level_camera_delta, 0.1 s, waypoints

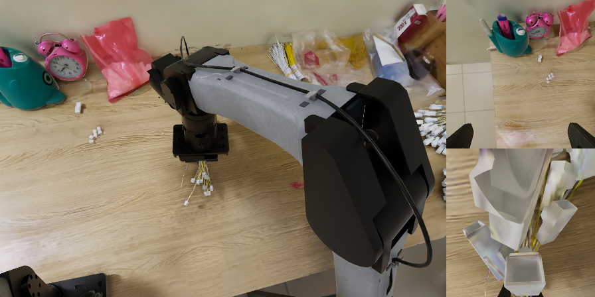R 7 529 226, 6 99 -8, 100 -6 6, 14. L -339 255 223, -8 89 45, 98 0 17, 92. Camera 565, 9 90 43, 100 -10 0

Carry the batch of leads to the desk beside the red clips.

R525456505507499506494 L500500500500500500500
